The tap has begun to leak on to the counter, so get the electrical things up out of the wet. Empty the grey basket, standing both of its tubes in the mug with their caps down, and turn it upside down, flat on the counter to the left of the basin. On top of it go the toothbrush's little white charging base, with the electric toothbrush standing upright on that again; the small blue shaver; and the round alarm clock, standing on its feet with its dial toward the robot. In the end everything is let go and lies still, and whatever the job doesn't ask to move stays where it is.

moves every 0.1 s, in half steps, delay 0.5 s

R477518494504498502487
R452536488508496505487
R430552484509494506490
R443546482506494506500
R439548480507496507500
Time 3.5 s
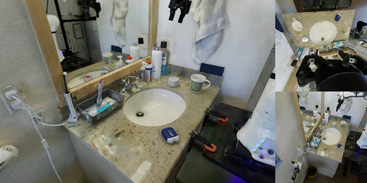C531 R548519448477597496432481430088e624447348

R435548480508496509500
R425554477509496511500
R444542479505498508500
R441546479505498508500
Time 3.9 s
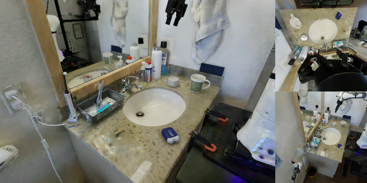C531 R543523448476597498434482427075e623447348

R438548481507498510500
R426554479509496511500
R444542479505496508500
R441546479505496508500
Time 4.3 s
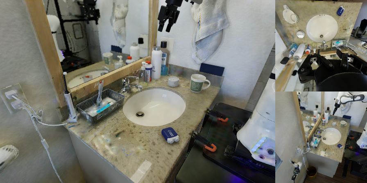C531 R532531445473596502437484424075e621447349

R438546481508496509500
R429552479509494511500
R445542481505496508500
R445546481505496508500
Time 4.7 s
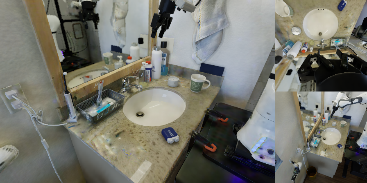C531 R523538443470595505440486421075e618447351

R440548484508494509500
R430554481511492510500
R446544483507494507500
R445546481507494507500
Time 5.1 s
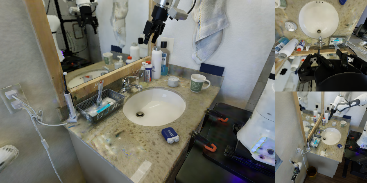C531 R515543441468594508442487420075e614447353

R441548483508492509500
R430552481511492510500
R449542483507492507500
R444546484507492507500
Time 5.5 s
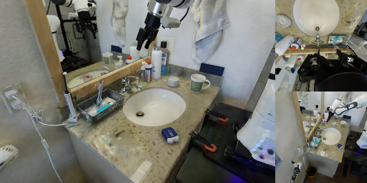C531 R506550439465593511444488418075e609448355

R441546486509492506500
R429550487510492508500
R443540489507494507500
R436542489507492507500
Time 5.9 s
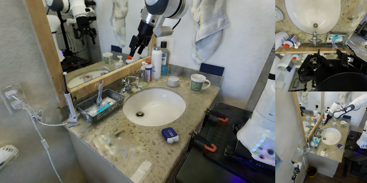C531 R497557437462591513447490416075e602449358

R431544493510492508500
R422550491511492510500
R438540493509494506500
R435544492509492506500
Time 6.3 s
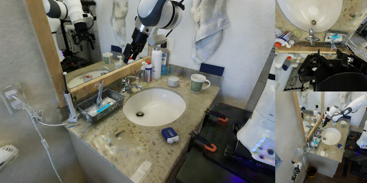C531 R488565433458590516450492414075e594452361

R431544493510492508500
R426546493510492508500
R439540494509494506500
R444538498508494505500
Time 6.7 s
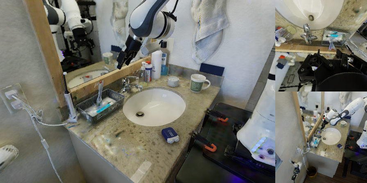C531 R480571431455587518453494412075e586455363

R451532501508496505500
R454526499506496506500
R458522498506496506500
R465518497506496506500
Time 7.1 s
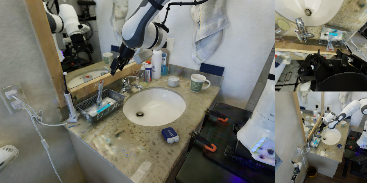C531 R471577429452586520456496410075e579459365

R471514500505496504500
R475512502505496504500
R478510503
R479510501
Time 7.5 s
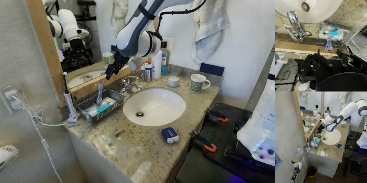C531 R465582428451584522457498410075e573463367

R479512501
R484508501
R487506502
R491502501
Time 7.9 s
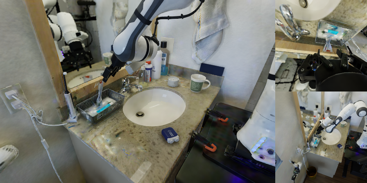C531 R462584427449583522459499409075e570465368

R493500500
R494498499
R494498499
R496500501
